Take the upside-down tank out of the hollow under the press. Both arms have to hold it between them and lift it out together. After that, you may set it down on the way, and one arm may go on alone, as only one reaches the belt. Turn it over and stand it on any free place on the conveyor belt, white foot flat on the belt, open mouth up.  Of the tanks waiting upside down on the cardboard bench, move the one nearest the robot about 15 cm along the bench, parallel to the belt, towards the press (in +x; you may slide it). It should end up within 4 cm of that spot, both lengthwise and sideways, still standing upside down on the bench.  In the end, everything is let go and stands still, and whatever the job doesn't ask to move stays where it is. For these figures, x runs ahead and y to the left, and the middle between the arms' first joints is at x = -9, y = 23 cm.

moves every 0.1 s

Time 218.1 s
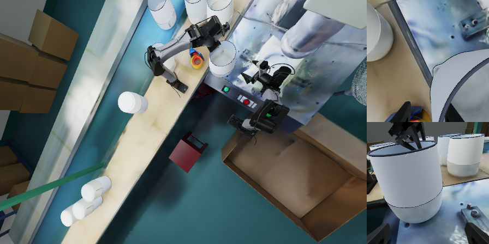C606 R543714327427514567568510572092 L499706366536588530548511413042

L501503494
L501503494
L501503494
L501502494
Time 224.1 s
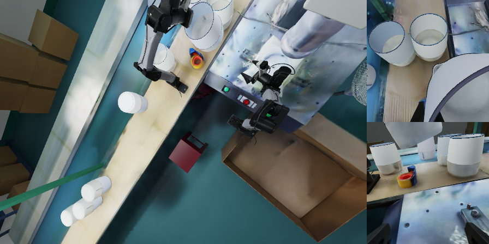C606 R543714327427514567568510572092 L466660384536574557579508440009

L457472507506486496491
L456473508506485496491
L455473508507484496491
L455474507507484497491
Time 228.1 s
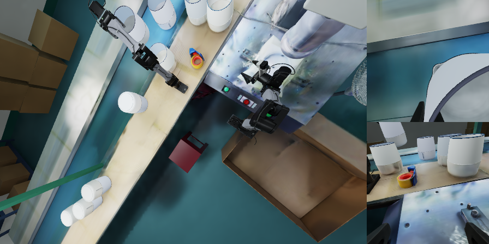C606 R543714327427514567568510572092 L336675395452580536568509573009

L473535483496491495491
L474535482497491495491
L475536482496492494491
L476537482496492494491
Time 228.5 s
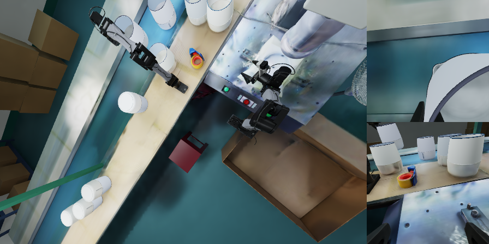C606 R543714327427514567568510572092 L329683389452583528562509578009

L476538482496492493491
L478540481496492493491
L481542482496493493491
L485544485497494493491
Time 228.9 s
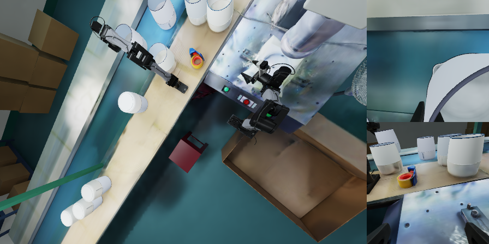C606 R543714327427514567568510572092 L321692383455587521555509583009

L491541490498496495491
L495538494499497496491
L498531498500498497491
L499526500
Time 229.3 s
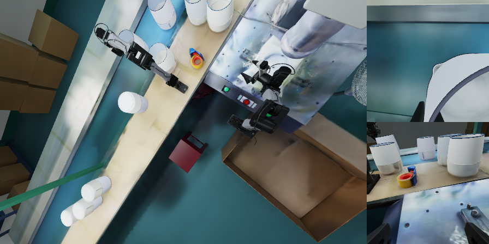C606 R543714327427514567568510572092 L318703380457589517553509584009

L500523500
L501523499
L502524498
L503522498
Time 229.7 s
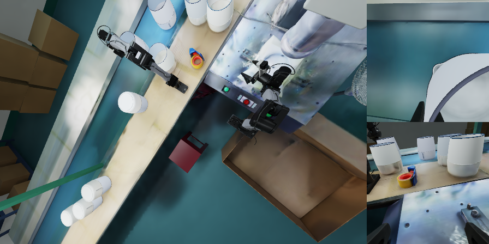C606 R543714327427514567568510572092 L317708380457588517553509584009

L503518498
L503516498
L504516498
L504518498
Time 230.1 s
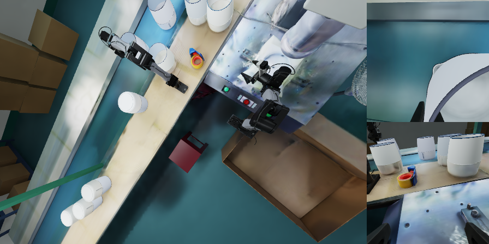C606 R543714327427514567568510572092 L317710381456588518553509584009

L505519497500499497491
L505519497500499497491
L505517497500499497492
L505514498500499497491
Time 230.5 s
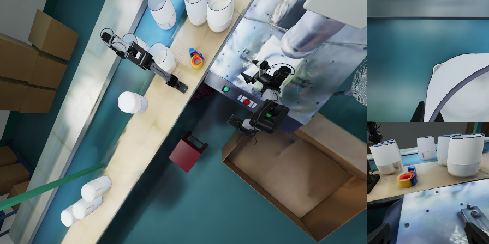C606 R543714327427514567568510572092 L317713380456588518553509584009

L505512498500499497491
L505511497500499497491
L506511497499499497491
L506512497499499496491
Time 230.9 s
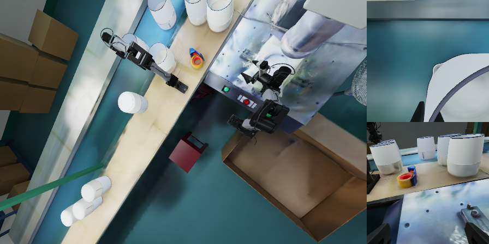C606 R543714327427514567568510572092 L317713381456588518553509584009

L506511496499499496491
L506510497499499497491
L505508498
L504506498
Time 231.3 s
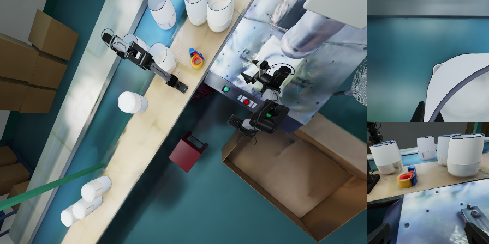C606 R543714327427514567568510572092 L317714380457588517553509585009

L504506498
L504506498
L504506498500499498537
L503506498500500498537
L504506497498500498528
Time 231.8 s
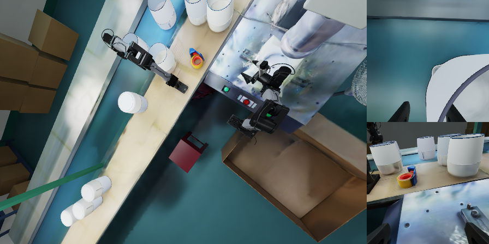C606 R543714327427514567568510572092 L317714381456588520552506585045

L505504494496501498500
L503503494496500498500
L503502494496500498500
L503502494496500498500
L504490494496501499500
L505477494497501498500
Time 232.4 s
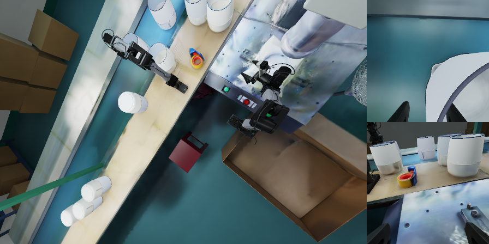C606 R543714327427514567568510572092 L317715381457588520552506585046

L504462495
L501451497
L500449492498501502500
L502453486497500500500
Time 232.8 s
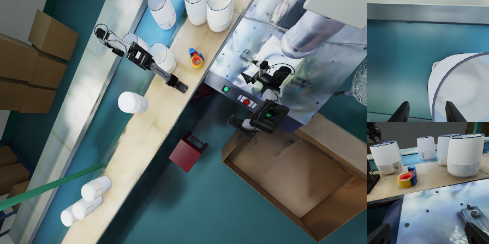C606 R543714327427514567568510572092 L318701380458589519552506585046

L501465473494500499500
L499473463492500498500
L498486456489500497495
L497490454489501497495
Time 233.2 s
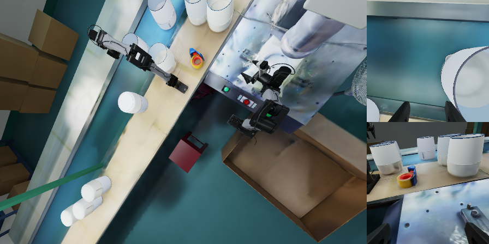C606 R543714327427514567568510572092 L318693369460591513550509586043

L496492454489502498495
L494492454489502499500
L493491454489502500500
L493489455489502501500
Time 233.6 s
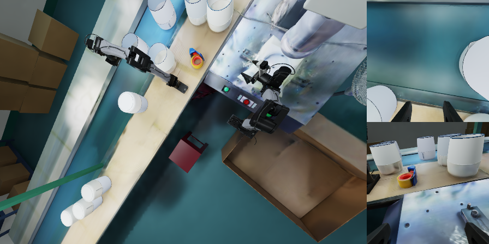C606 R543714327427514567568510572092 L317693354464593504549515586040

L492490455489502501493
L492490455489502501493
L492490454488502501492
L492492454488502500500
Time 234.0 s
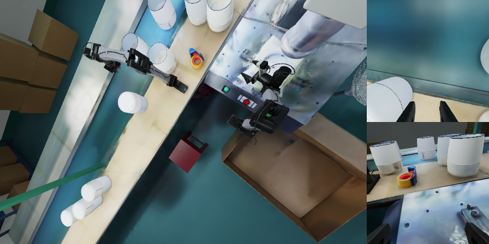C606 R543714327427514567568510572092 L315692340465594496548522585030

L492494454488503500494
L491496454488503499500
L491498454488502499494
L490498454488502499495
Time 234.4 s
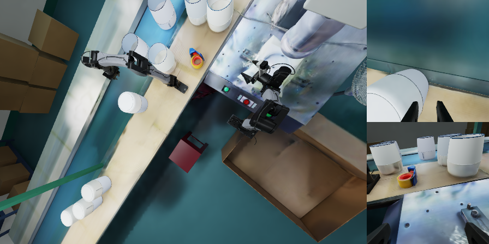C606 R543714327427514567568510572092 L314692325467593487548528583023

L489499454488502499494
L489499454488502498500
L488499454488502498494
L489499454488502498495
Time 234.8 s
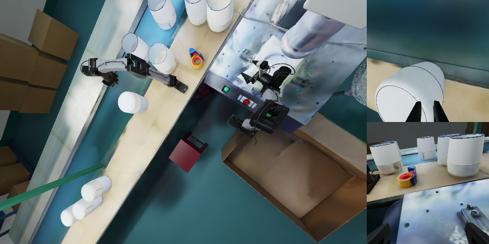C606 R543714327427514567568510572092 L312692311469593479547535581015

L490499453488502498493
L489498452488502498500
L487497452488502499500
L487497455488502499500
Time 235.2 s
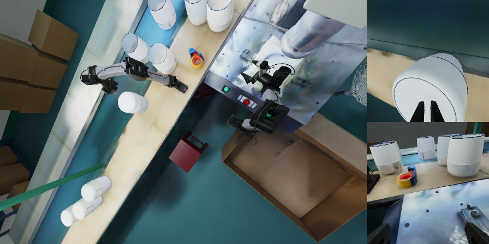C606 R543714327427514567568510572092 L311693298472592471548539579010

L489498467490503500500
L487497472491503501500
L486496474491503502500
L485496473492502502500
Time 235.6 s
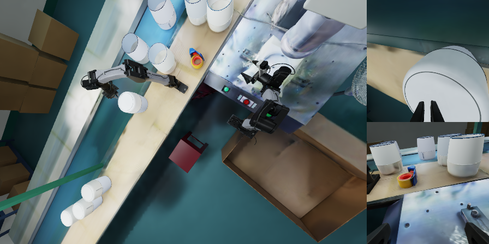C606 R543714327427514567568510572092 L311693289474591466550542576010

L485496474492501502500
L485495481493501503500
L486495484494501503490
L487495485494501503490
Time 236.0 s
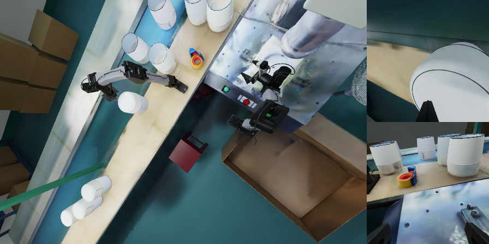C606 R543714327427514567568510572092 L310694284475590463551544574001

L486495484494501503500
L487496483494500503500
L486495484494500503500
L487496484495500503500
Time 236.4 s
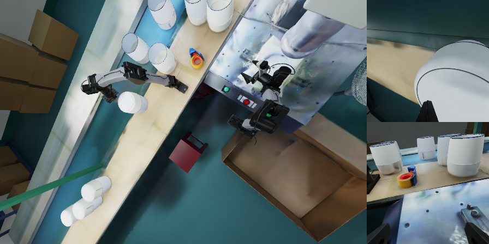C606 R543714327427514567568510572092 L310694281476589461551546573000

L487495487495500503500
L489496490496501503500
L488495492496501503500
L489496493496501503500
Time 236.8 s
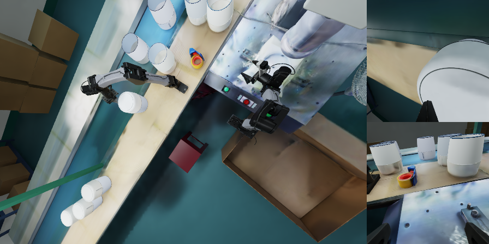C606 R543714327427514567568510572092 L310694280476589461551546572000

L489496493496500503500
L489496493496500503500
L490496494497500503500
L493497496498500502500
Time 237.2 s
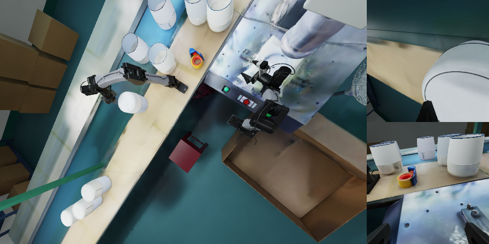C606 R543714327427514567568510572092 L308693279474587459551549571000

L497498498
hold
hold
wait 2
L498503490
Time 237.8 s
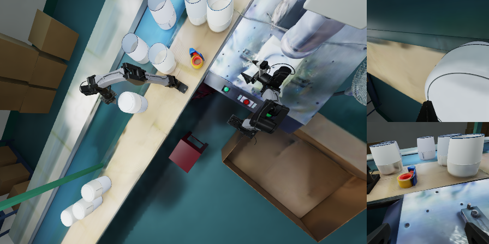C606 R543714327427514567568510572092 L307693278473587457550550571000

L496505480
L493508469500500501500
L491510465
L488511465
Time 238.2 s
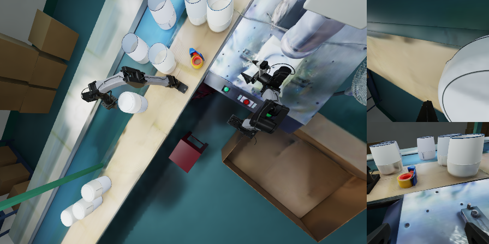C606 R543714327427514567568510572092 L306695266476586455548551571000

L485511466501503502500
L486518472504504500500
L489525477506504499500
L492534489510505496500
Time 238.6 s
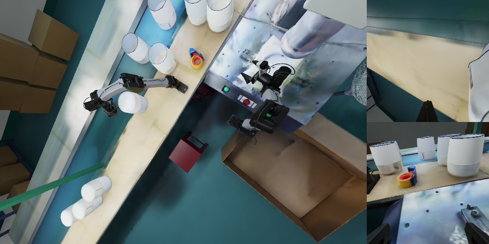C606 R543714327427514567568510572092 L304701254477586455548550572000

L496540498513504495500
L497542506515504494500
L500542511516504493500
L502536512515503494500
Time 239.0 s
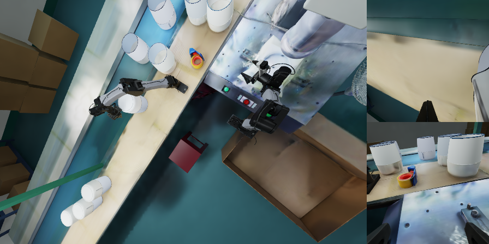C606 R543714327427514567568510572092 L303713251482591463552541575000

L505531513514502494500
L508519517512502495500
L510512520511502496500
L514511525511502495500
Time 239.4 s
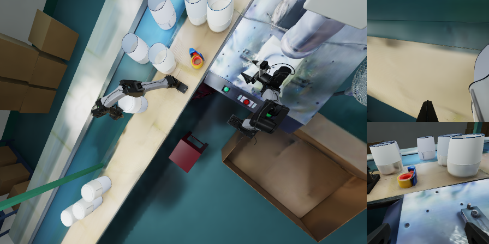C606 R543714327427514567568510572092 L302716252482593468553537577000

L519511529511502494500
L525510535512501492500
L530510542513502491500
L532509544513501490500
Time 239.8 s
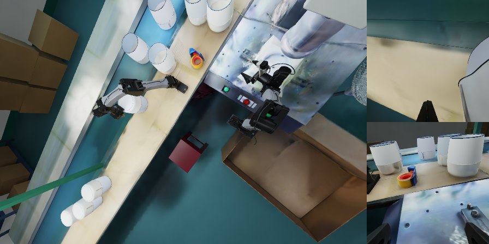C606 R543714327427514567568510572092 L305717254482594470552534578000

L534508548514502490500
L532507550514502490500
L534507554515502490500
L535507556516502489500
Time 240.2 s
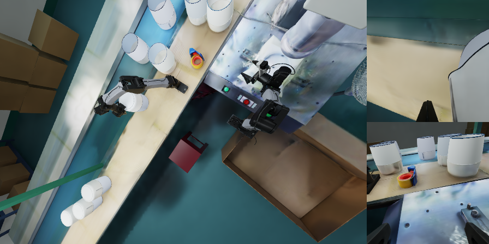C606 R543714327427514567568510572092 L310717260485595474553530579000

L537507558516502488500
L538507558516502488500
L540507559517502487500
L542506559517502487500
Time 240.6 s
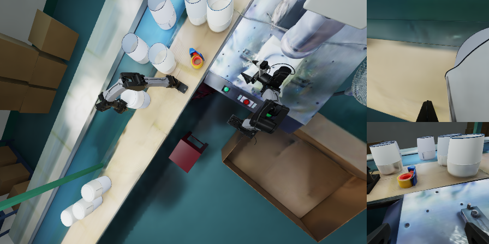C606 R543714327427514567568510572092 L314717267487597478554525580000

L542505557517501487500
L544504557517501487500
L543504555516501487500
L540504550515501488500
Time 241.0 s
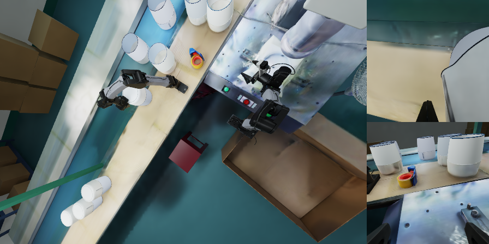C606 R543714327427514567568510572092 L319717275490598484555519581000

L538503547514501488500
L536503544514501488500
L535503542513501488500
L535502541513501489500
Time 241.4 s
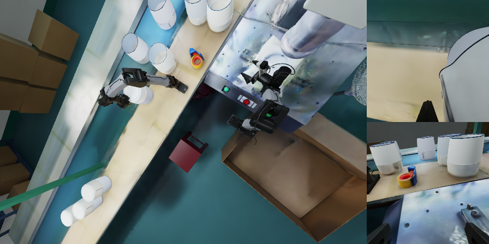C606 R543714327427514567568510572092 L322718279492599487555515582000

L533501538512501489500
L533501537512501489500
L532500536512501490500
L534500538512501490500
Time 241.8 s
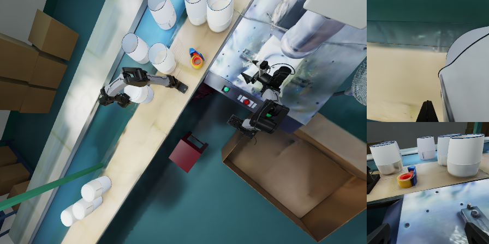C606 R543714327427514567568510572092 L323718281493599489556513582000

L534500538512501490500
L531500536511501490500
L529500533511501490500
L528501531511501490500
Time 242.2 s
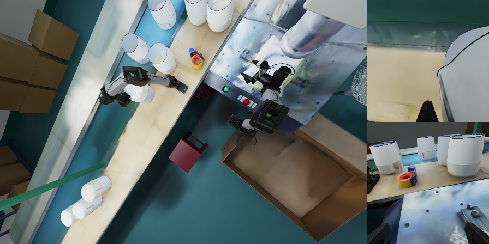C606 R543714327427514567568510572092 L324718283494599490556512582000

L528500530511501490500
L528500530510501490500
L527500528510501491500
L525500524508500491500
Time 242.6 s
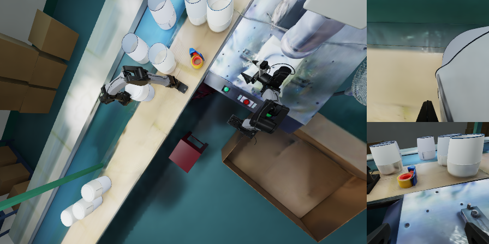C606 R543714327427514567568510572092 L326718286495600493556509582000

L522500519507500492500
L517500512505500493500
L512500506503500495500
L508500503501500497500
